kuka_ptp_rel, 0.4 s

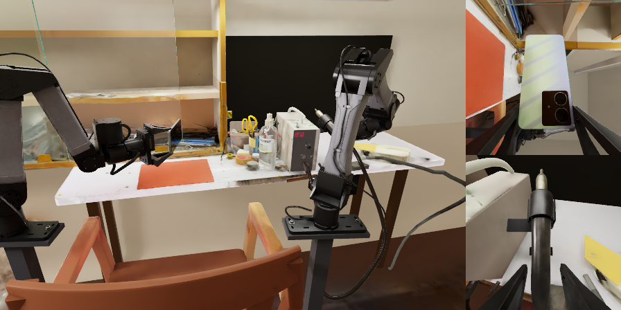R joints -44 100 62 -18 -51 -50, 380 -579 119, 80 31 -52, 37 -93 0, 51. L joints -56 101 28 72 -5 -92, 258 42 151, 62 -79 -2, 3 0 100, 78. Camera -628 -134 475, 92 -3 -39, -4 -100 0

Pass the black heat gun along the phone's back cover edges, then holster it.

R: PTP_REL {A1 -2.91, A2 -3.54, A3 2.94, A4 -11.49, A5 -2.21, A6 -4.04}
R: GRIP(92.0)
L: GRIP(37.5)
